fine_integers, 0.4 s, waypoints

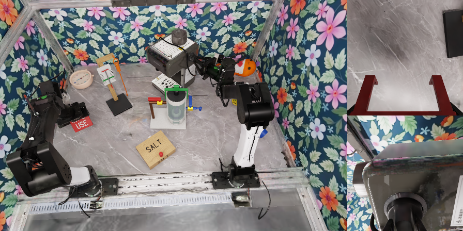R 522 -175 225, 75 66 0, -4 5 -100, 20. L 280 375 147, 37 1 -93, 35 -93 13, 84. Camera -188 -35 875, 53 -2 -85, -5 -100 -1
52216,-17502,22493,-14400,7065,-6177,2015,27952,37468,14673,29680,5851,5779,8364

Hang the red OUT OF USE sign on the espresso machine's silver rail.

52211,-17603,22698,-14430,7022,-6227,971,27878,31622,17590,29130,3736,7068,7002
